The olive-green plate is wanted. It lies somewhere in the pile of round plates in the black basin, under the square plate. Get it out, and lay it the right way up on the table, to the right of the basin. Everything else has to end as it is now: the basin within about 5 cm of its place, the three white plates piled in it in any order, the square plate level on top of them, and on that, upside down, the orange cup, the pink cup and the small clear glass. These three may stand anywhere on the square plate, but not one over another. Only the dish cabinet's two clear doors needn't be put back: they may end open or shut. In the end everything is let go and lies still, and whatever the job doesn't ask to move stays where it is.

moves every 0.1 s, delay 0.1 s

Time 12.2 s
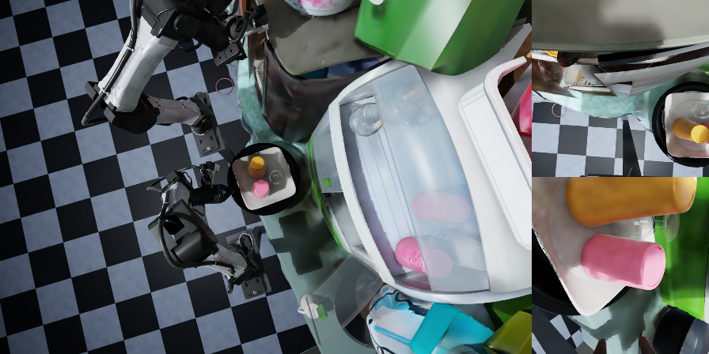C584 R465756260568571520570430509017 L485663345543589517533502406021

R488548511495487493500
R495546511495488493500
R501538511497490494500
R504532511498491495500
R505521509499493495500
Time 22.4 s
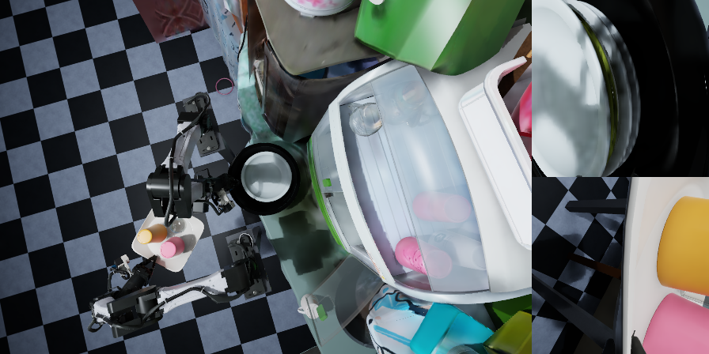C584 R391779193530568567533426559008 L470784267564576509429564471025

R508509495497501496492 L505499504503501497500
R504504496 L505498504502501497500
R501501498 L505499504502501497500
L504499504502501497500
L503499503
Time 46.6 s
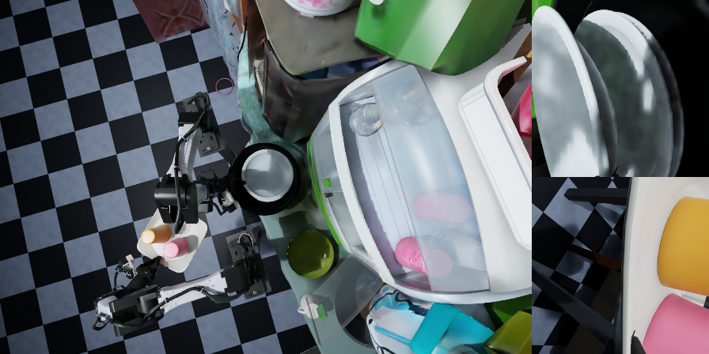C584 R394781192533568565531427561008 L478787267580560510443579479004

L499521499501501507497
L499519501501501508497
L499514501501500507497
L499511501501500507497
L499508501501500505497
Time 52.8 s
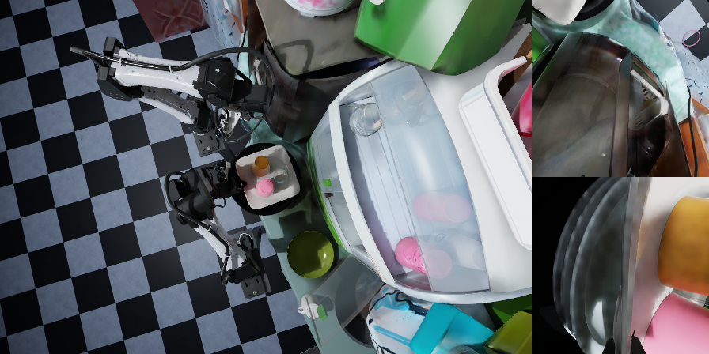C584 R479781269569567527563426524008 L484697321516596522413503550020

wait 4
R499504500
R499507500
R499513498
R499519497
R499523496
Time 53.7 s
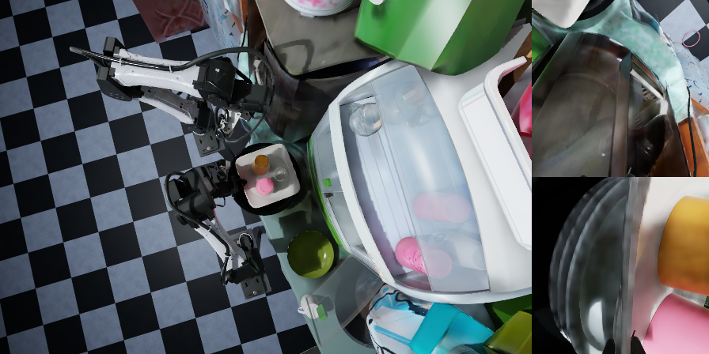C584 R479782271568567529564426522008 L484697321516596522413503550020

R501526493497500499492
R501523492497500499492
R501520493
R500516494
R500514494
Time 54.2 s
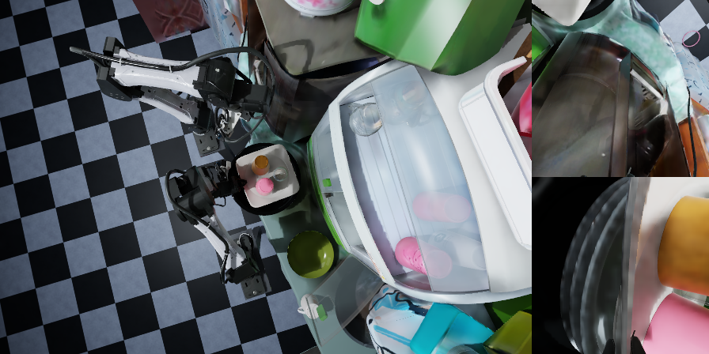C584 R479786271568567529563426522008 L484697321516596522413503550020

R501513494
R501513493
R501513493
R501510493
R501506496
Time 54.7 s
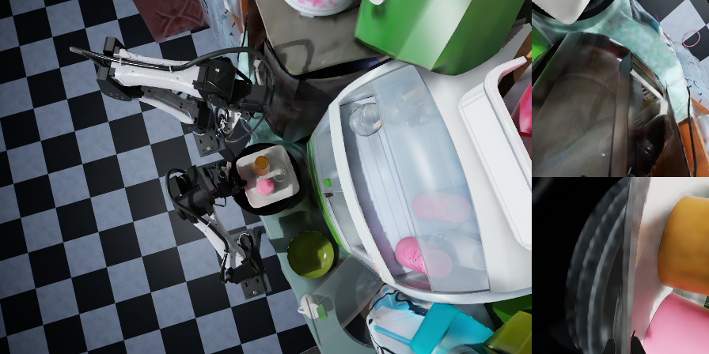C584 R480788269569567527562426523008 L484697321516596522413503550020

R499502499
hold
hold
hold
hold
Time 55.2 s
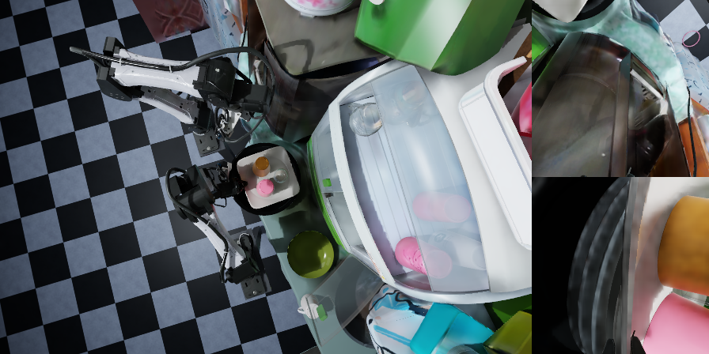C584 R480789269569567527563426523008 L484697321516596522413503550020

R500501500500500500514
R500500500500500500509
R499501499499500500506
R498503498
R498504499
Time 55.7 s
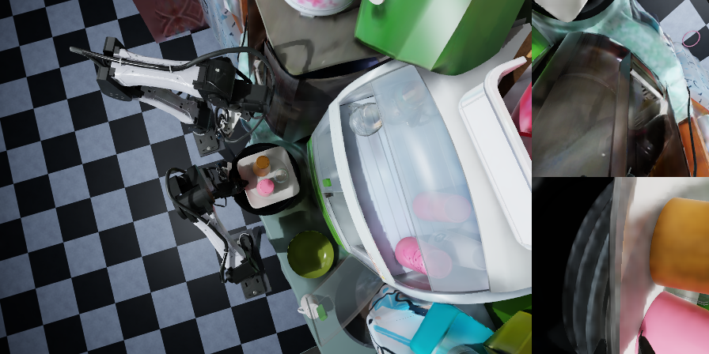C584 R480788270570565528562424522017 L484697321516596522413503550020

R498504498
R498503498
R498502497
R498502497
R494498496
R490494494
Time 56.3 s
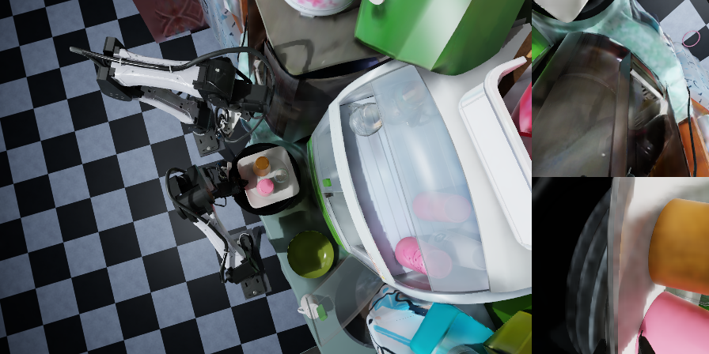C584 R479788270570566528562425522017 L484697321516596522413503550020

R483486492
R476478493501500503500
R469468497504501505500
R465462500505502507500
R469468501506503508500
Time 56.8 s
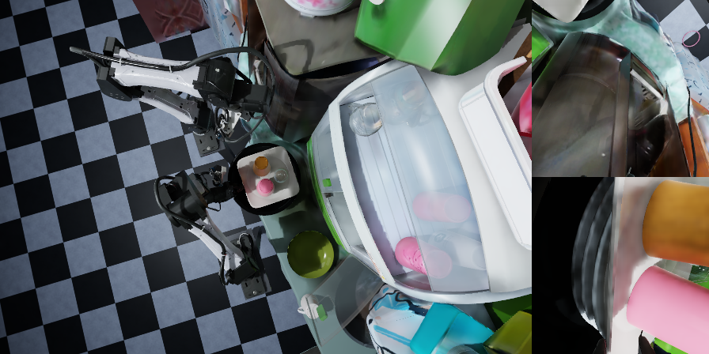C584 R473780264573563527557423528017 L484697321516596522413503550020

R474476502505504508500
R484486501503504507500
R489492501502503507500
R491495502502502506500
R492495501501502505500
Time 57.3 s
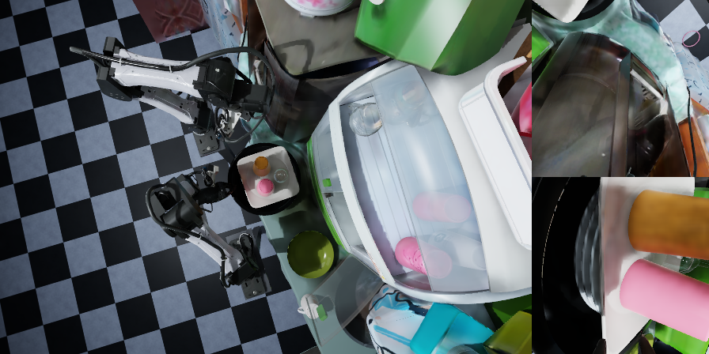C584 R469775264571564528559423524017 L484697321516596522413503550020

R492495501501501505500
R492495502501501505500
R494495501500501504500
R497498500
R499500498
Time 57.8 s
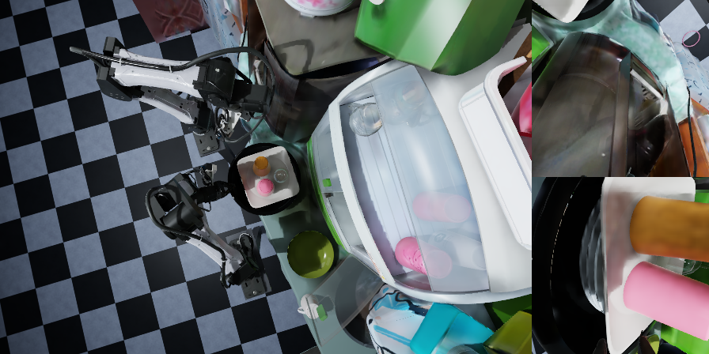C584 R467774265569567528563426522017 L484697321516596522413503550020

R501500498
hold
hold
hold
hold
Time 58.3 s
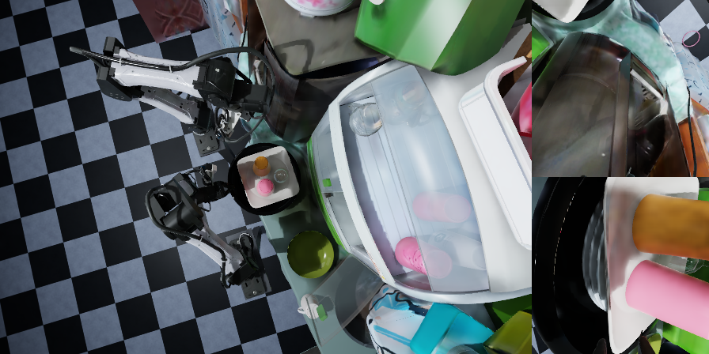C584 R467774265569567527563426523017 L484697321516596522413503550020

hold
hold
hold
hold
hold
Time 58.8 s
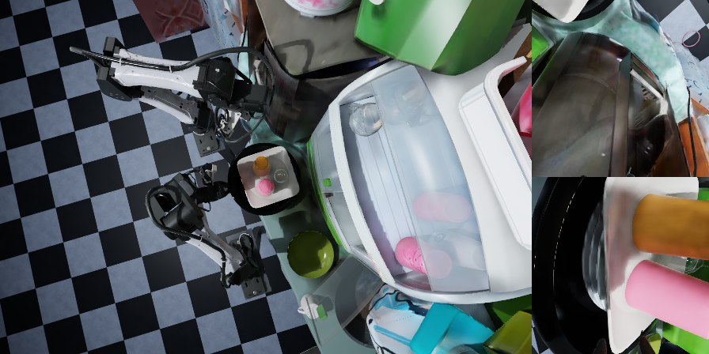C584 R467774265569567527563426523017 L484697321516596522413503550020

hold
hold
hold
hold
hold
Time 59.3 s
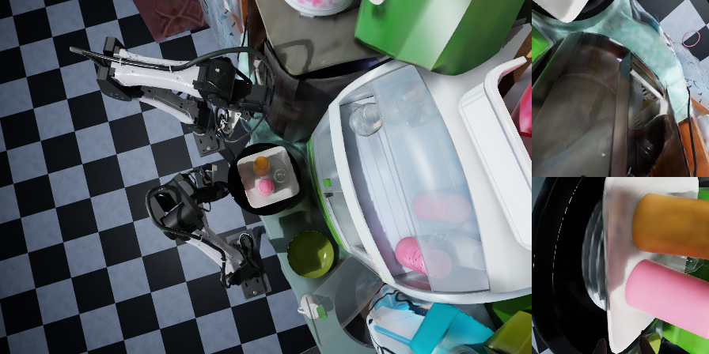C584 R467774264569567527563426523017 L484697321516596522413503550020

done
